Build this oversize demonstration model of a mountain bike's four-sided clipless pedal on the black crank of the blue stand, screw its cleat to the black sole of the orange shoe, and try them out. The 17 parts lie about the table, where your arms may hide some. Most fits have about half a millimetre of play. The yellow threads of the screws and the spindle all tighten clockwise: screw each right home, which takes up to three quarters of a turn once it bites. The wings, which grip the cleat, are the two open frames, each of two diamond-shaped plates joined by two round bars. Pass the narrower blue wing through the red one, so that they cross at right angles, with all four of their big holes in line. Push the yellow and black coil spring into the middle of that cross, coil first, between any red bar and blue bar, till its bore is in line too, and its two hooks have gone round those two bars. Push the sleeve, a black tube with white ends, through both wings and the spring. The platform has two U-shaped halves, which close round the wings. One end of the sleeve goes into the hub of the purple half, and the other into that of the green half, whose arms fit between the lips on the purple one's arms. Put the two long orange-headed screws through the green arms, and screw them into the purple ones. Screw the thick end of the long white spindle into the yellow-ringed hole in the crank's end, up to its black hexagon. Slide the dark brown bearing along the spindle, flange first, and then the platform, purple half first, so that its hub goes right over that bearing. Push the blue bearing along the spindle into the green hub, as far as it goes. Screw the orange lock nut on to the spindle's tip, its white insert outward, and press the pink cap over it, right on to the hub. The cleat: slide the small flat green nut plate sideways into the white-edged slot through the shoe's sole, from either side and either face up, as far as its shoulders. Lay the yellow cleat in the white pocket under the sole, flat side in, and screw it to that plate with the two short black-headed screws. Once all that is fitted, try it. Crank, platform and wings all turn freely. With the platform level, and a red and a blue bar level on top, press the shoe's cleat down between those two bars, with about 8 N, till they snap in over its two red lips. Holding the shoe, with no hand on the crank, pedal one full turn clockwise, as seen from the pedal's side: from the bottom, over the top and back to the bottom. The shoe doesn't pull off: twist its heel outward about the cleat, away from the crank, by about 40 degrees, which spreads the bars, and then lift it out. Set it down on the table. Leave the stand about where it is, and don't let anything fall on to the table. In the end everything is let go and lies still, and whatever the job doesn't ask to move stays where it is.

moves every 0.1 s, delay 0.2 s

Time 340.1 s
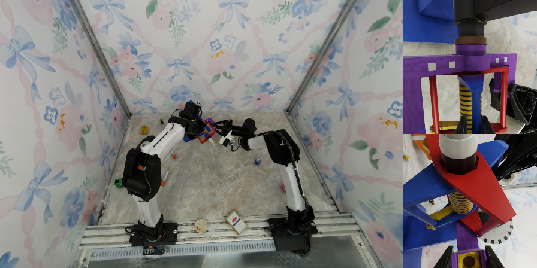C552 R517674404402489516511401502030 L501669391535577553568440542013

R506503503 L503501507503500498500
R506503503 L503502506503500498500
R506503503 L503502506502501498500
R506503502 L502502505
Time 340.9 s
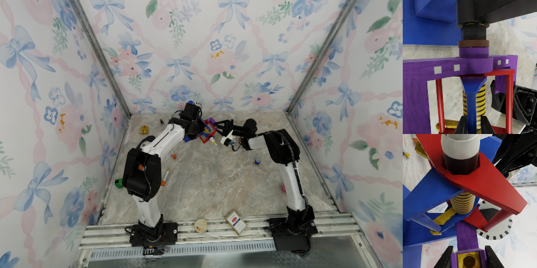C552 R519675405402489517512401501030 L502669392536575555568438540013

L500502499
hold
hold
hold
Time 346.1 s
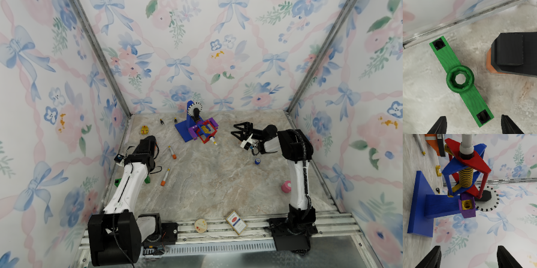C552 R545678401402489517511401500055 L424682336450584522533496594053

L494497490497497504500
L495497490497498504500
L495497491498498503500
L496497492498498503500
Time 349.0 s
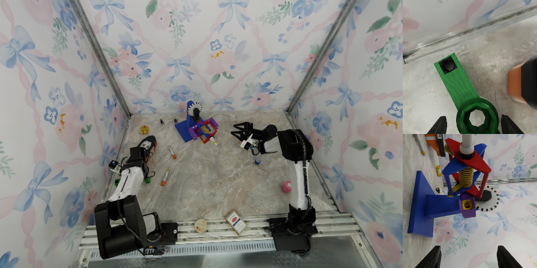C552 R545678401402489517511401500055 L412695335444581518530499595053

L502504504
L502503503
L501502501
hold
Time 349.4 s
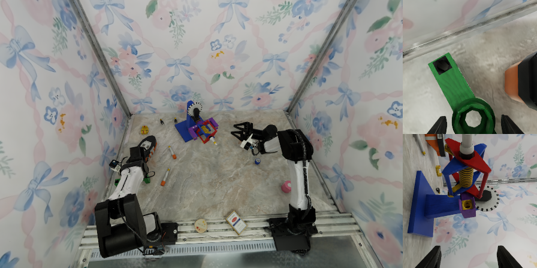C552 R545678401402489517511401500055 L413695336446582519532499595053

hold
hold
hold
hold
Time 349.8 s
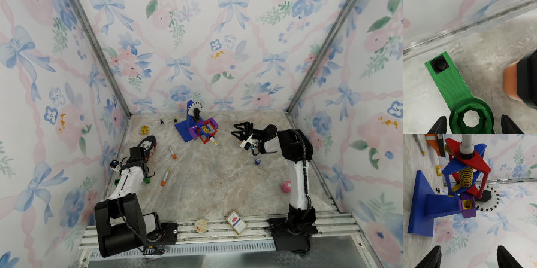C552 R545678401402489518511401500055 L413696336447582520533498595053

L500500500500499500460
L500499500500499500460
L500500500500499500465
L500499500500499500465
L500499500500500500464
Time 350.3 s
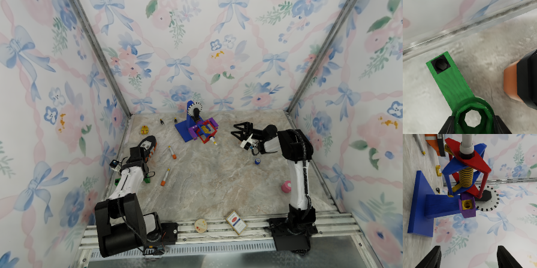C552 R545678401402489518511401500055 L413696336447582520533498595036

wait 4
L501477504500502501490
L503455508499505502490
L506440519498511505490
L510435527498517508490
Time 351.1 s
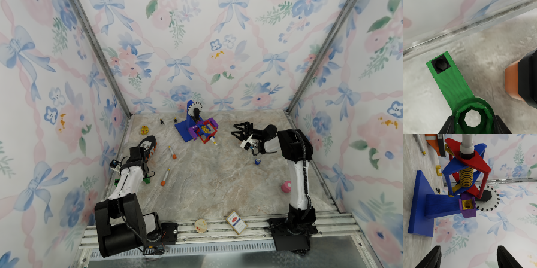C552 R545678401402489518511401501055 L413694336447583519533500595037

L515445527494522510490
L515453524491523512490
L515458523490523513490
L516458524490523514490
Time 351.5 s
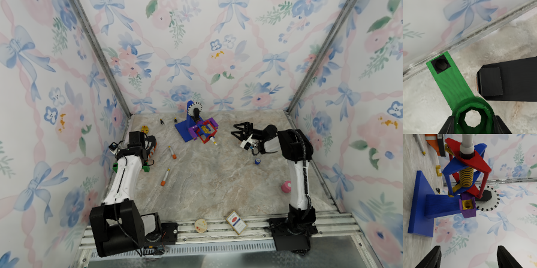C552 R545678401402489518511401501055 L416675346447580528547501588037

L517456524492523515490
L518455524492523515490
L519455522493523516490
L520455521493523516490
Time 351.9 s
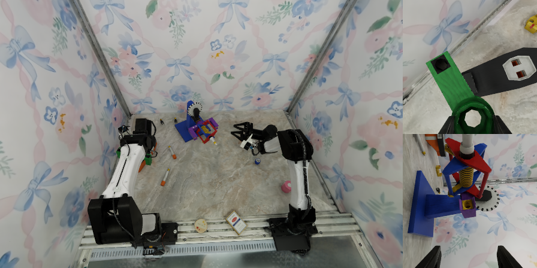C552 R545678401402489518511401501055 L423663355447577535566513574037

L522456519494523517490
L523456518494522517490
L524456516494522517490
L524456515494522517490
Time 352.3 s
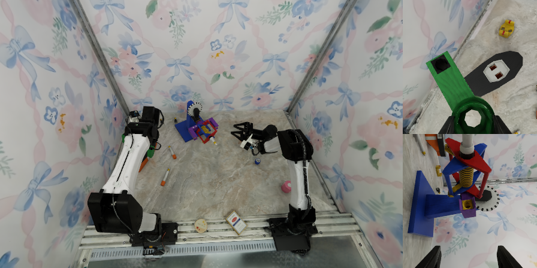C552 R545678401402489518511401501055 L430650363447573543580525555037

L525457512495522518490
L526457510495521518490
L527458508496521518490
L527458507496521518490
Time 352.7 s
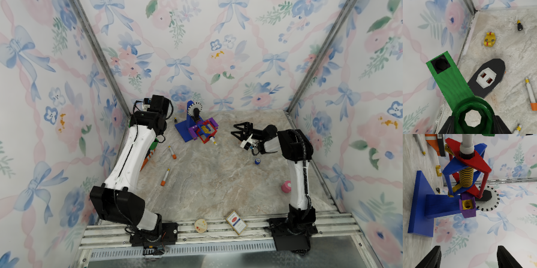C552 R545678401402489518511401501055 L440638369449569552586539534037

L527460504496521519490
L527461503496521519490
L529465503497520520490
L529469503498520520490
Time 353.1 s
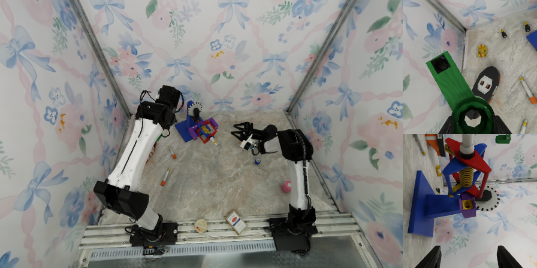C552 R545678401402489518511401501055 L450626372453564560585552512037

L533479506498520520490
L536486510499520520490
L538495514500518518490
L539501518502517516490
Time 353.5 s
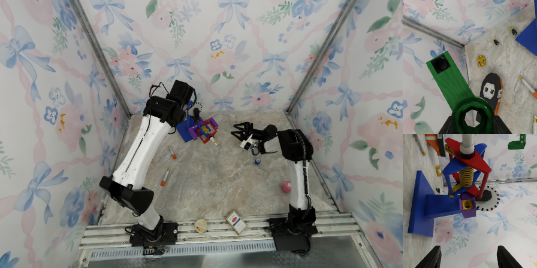C552 R545678401402489518511401501055 L461620373457560568575565491037

L534502518504513513490
L534507517504512512490
L537509517505512511490
L538510516505512511490
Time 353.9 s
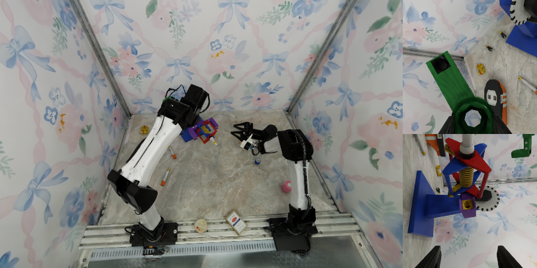C552 R545678401402489518511401501055 L472623377461557572561575474037

L540512514506513511490
L540512513507513510490
L539511510507512510490
L540510508508512509490
